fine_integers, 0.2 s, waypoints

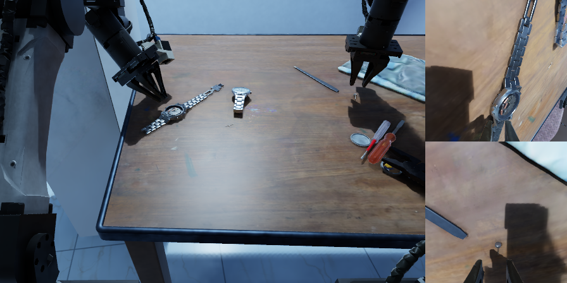R 463 -302 41, -1 0 -100, -26 -97 0, 23. L 414 142 34, -28 -58 -76, -32 -69 65, 13. Camera -107 37 377, 74 -1 -67, -1 -100 1
46321,-30250,4145,31141,-4104,-188,2344,41382,14235,3397,23909,-5247,-2043,1298

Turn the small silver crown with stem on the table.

46224,-30365,3989,31137,-4154,-196,2260,41382,14234,3397,23911,-5248,-2045,1291
